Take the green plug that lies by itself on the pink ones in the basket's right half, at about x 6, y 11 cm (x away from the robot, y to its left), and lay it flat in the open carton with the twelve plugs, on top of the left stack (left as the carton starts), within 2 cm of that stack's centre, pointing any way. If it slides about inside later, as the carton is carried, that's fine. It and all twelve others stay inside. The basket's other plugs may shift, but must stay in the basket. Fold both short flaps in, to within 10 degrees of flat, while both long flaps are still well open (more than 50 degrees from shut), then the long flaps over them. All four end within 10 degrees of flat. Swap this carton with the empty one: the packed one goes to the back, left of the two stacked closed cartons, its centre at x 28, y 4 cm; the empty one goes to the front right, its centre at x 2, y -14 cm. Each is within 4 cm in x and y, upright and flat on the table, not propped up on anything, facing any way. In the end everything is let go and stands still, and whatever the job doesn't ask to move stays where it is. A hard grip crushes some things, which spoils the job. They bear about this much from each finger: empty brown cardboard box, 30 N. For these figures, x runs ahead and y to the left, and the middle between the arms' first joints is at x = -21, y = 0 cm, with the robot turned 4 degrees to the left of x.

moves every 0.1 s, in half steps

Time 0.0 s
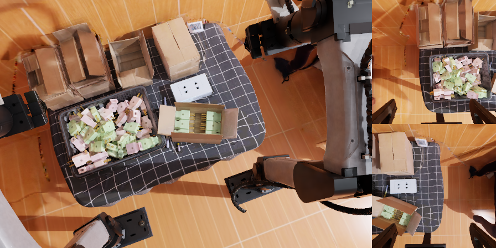C572 R546628345484587546595501532093 L417627300483587546595502531093

L518514504497490497460
L533530508491482495460
L547542510488472492460
L544540507489464494479
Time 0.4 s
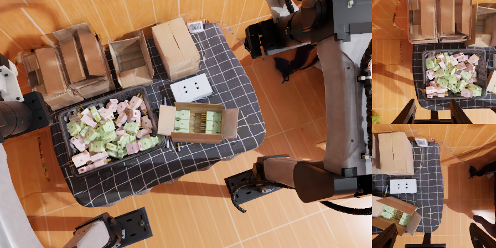C572 R546628345484587546595501532093 L423632302485590541594500533045

L538536505491458495489
L537536504491456495500
L534536506491454495500
L536540506489454494500
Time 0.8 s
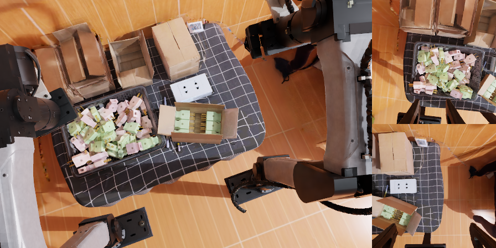C572 R546628345484587546595501532093 L433638304483593532588499548034

L535546508487454495500
L535548508485454495500
L537548504485454495500
L537548503485454495500
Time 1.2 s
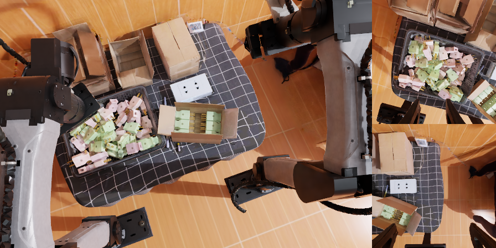C572 R546628345484587546595501532093 L442646307483596523579499562034

L538550501485454495500
L539550499483456494500
L539550499482456496500
L540548499482458496500
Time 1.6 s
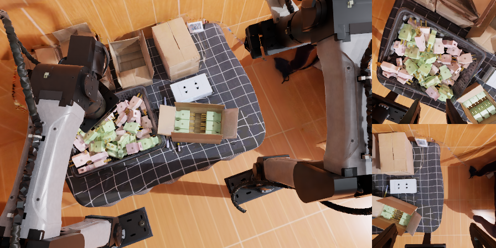C572 R546628345484587546595501532093 L450653310484598513567501575034

L543548498480458495500
L543548498482458496500
L547546500483458494500
L549544500484460492500
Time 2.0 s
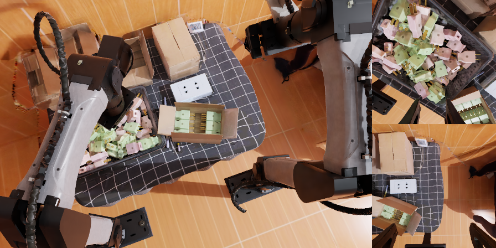C572 R546628345484587546595501532093 L457661312485599503553506585034

L551542501484460490500
L552542503484460490500
L537524503487470493500
L533522503489472494500
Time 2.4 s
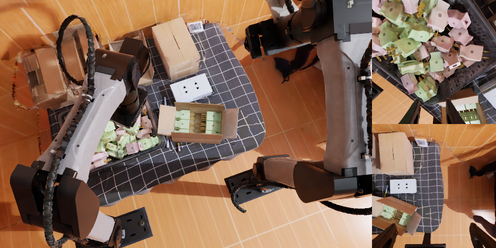C572 R546628345484587546595501532093 L464668313489599494540510591034

L527520501489474494500
L528524499489474494500
L520518497489480494500
L515516495492486497500
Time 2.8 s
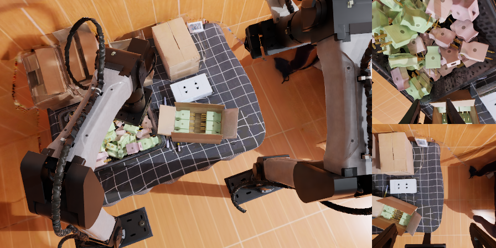C572 R546628345484587546595501532093 L468672315492599491531511594034

L509514493494492500500
L506518489494496500500
L503524486491496501500
L502528484489498502500
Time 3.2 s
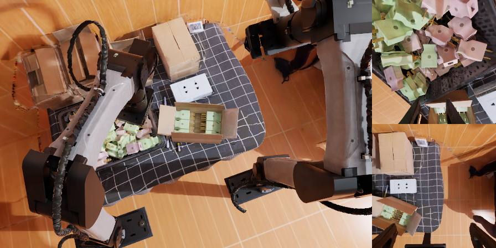C572 R546628345484587546595501532093 L469674316493599492529509595034

L501526485489498502500
L502526484489498502500
L500520483489498502500
L498514482490498503500
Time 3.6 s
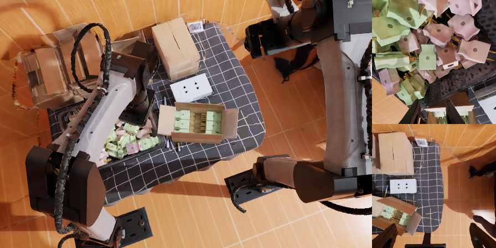C572 R546628345484587546595501532093 L469676316493599492529509595034

L498510482490498503500
L498508480489498502500
L497506480489498502500
L497506480489498502500
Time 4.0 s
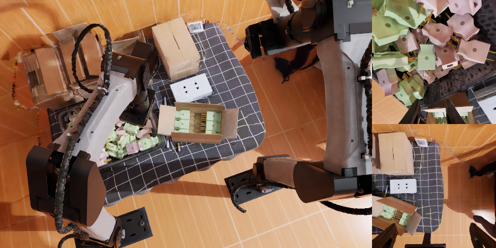C572 R546628345484587546595501532093 L470677316494600492529509595034

L497506480489498502500
L498504482491498501500
L498502487493500502500
L499500491
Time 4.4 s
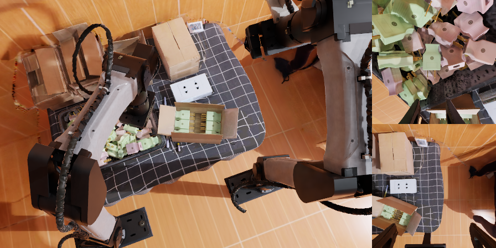C572 R546628345484587546595501532093 L469678314493599489528513595034

L499500496
hold
hold
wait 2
L496518501
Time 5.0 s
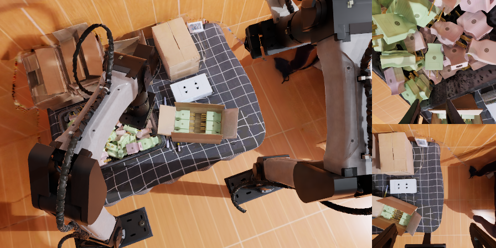C572 R546628345484587546595501532093 L469678314492599487528514595034

L493536502500498500500
L492536504
L497534509
L499530515510498497500
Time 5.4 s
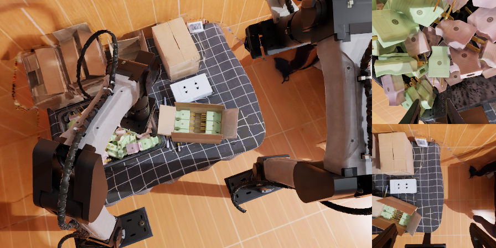C572 R546628345484587546595501532093 L469683312492598484528517594034

L497530514507498498500
L497526514507498498500
L498520518510498497500
L497520514507498498500
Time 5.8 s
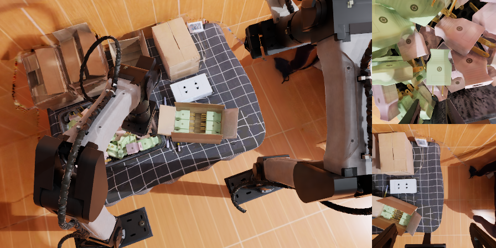C572 R546628345484587546595501532093 L469687311492599485528517594034

L497520514507498498500
L497520514507498498500
L496518511507498498500
L496512511
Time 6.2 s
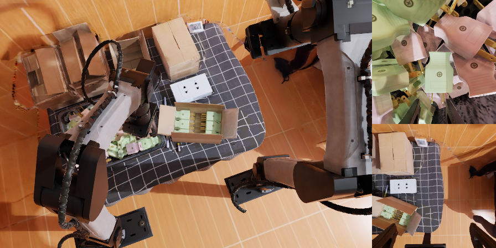C572 R546628345484587546595501532093 L469690311492599485528516595034

L497506514
L497502514
L495502513
L497500509
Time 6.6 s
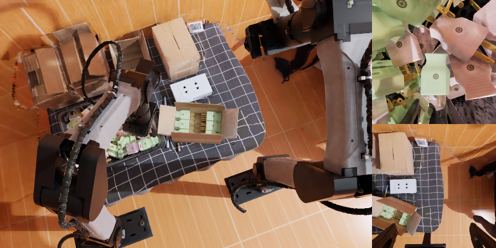C572 R546628345484587546595501532093 L468690312493599487528514595034

L498500506
hold
hold
hold
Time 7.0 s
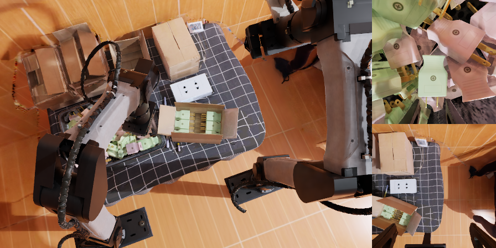C572 R546628345484587546595501532093 L468691313493599488527513595034

hold
L498498499500502500476
L498498499500502500476
L500498500500502500487
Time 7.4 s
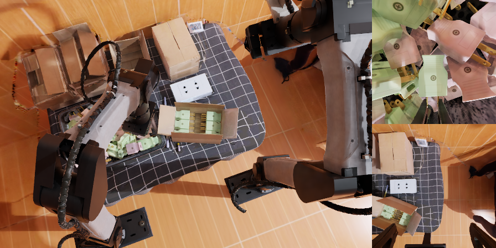C572 R546628345484587546595501532093 L468691313493599488527513595015

L500498500500500500495
L500498500500500500495
hold
L502474501500500500505
L504450499
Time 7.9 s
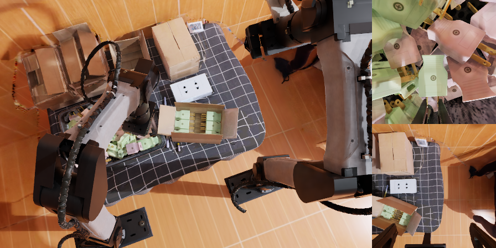C572 R546628345484587546595501532093 L468690313493599488527514595015

L515428499500514500500
L525414500501528498500
L537414496501542496500
L546416491499552496500
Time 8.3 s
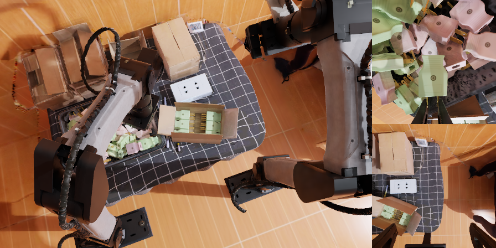C572 R546628345484587546595501532093 L472680314492599489538513591015

L549418488499556496500
L549420488499556496500
L534442489499540496500
L517464489499524497500
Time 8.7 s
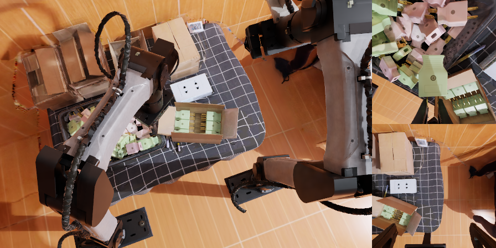C572 R546628345484587546595501532093 L479671314492599492559511580015

L504482489496512499500
L505484493498508499500
L505484498
L506484500
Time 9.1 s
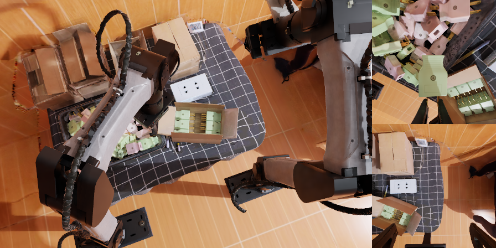C572 R546628345484588546595501532093 L479670312491599490562513578015

L506488502
L504492499
L503496499
L502496501
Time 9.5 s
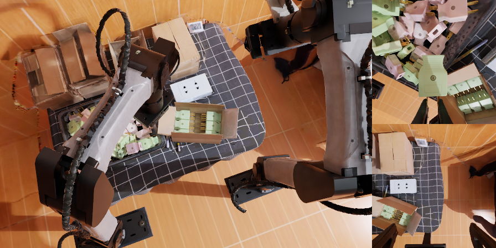C572 R546628345484588546595501532093 L479669312492599490562513577015

L502496501
hold
hold
hold
L513498500501514498500
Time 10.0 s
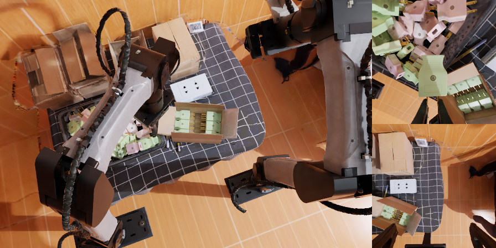C572 R546628345484588546595501532093 L479669312492599491563512577015

L525498500501530496500
L534498501502544494500
L537500503502550494500
L537502504502552494500
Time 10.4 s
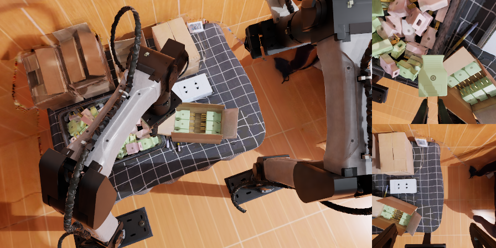C572 R546628345484588546595501532093 L484668311493599493577510563015

L538504507502552494500
L539506510501554496500
L539510510499554496500
L539514510499554496500
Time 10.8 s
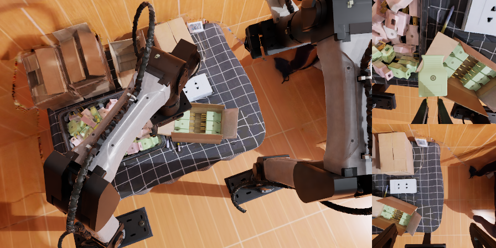C572 R546628345484588546595501532093 L490666311494600496591507540015

L539518510497554497500
L537520509499554497500
L538522511499556496500
L533526509499556496500
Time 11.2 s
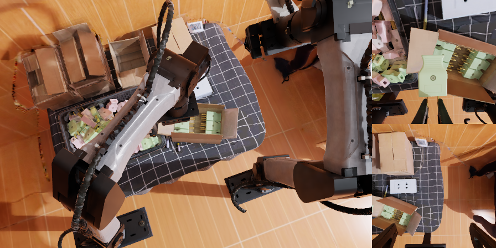C572 R546628345484588546595501532093 L495666309495600497599505514015

L531528513499556496500
L533542516499542496500
L535556516499530496500
L527572514501518498500
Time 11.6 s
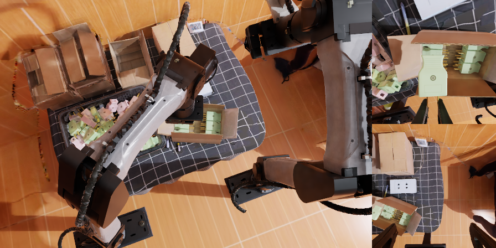C572 R546628345484588546595501532093 L499669310497600498600503494015

L518582510500510500500
L509574510
L508566513
L508558513
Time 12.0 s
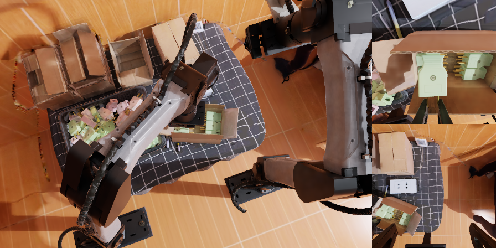C572 R546628345484588546595501532093 L500676310497600498600503491015

L505558510
L503554510
L504548508
L504546508
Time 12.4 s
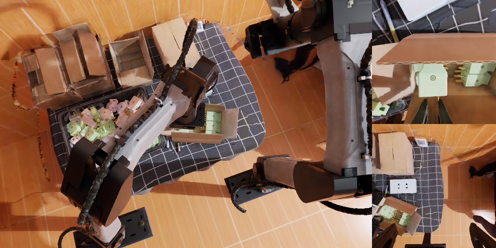C572 R546628345484588546595501532093 L500680310498600499600502490015

L502546505
L501550504
L501550503
L501544504
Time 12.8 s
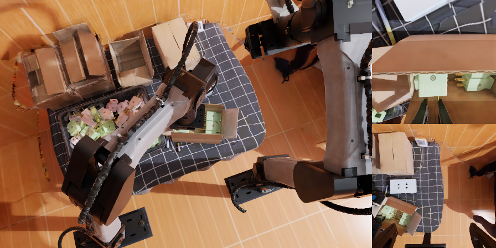C572 R546628345484588546595501532093 L501682310498600499600502490015

L501536504
L499532502
L499532502
L498532499
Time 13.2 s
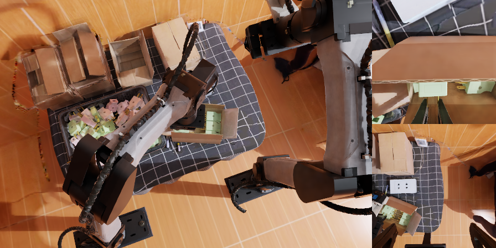C572 R546628345484588546595501532093 L501684311498600499600502490015

L498528499
L499516502
L499506502
L497506501
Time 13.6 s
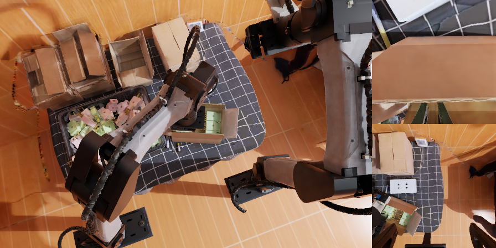C572 R546628345484588546595501532093 L501686311497600499599503490015

L497506501
L498506499
L500506500
L498504499
L498504499
L498504499
L498504499
L498504499
L498504499
L499504497497500501527
L499504497497500501527
L500496500500500500517
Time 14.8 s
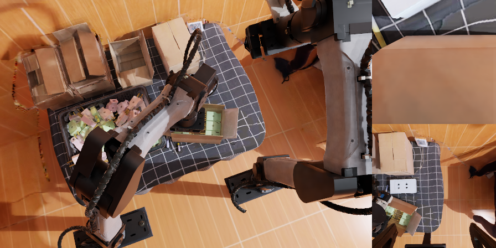C572 R546628345484588546595501532093 L500689310495600496599504490041

L503482503
L502478505506500496500
L502478505506500496500
L501456504506500496500
L498434506
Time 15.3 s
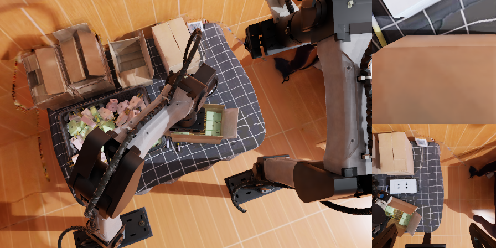C572 R546628345484588546595501532093 L500688310496600497599504490041

L483432511504500482500
L469438517505500468500
L452452517505500457500
L450464514503502450500
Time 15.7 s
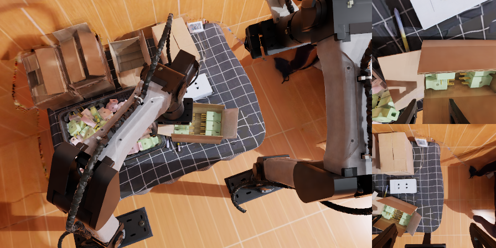C572 R546628345484588546595501532093 L493678313509600501599491493041

L462472516504508446500
L472474520507510443500
L471484515507512445500
L474488512507512451500
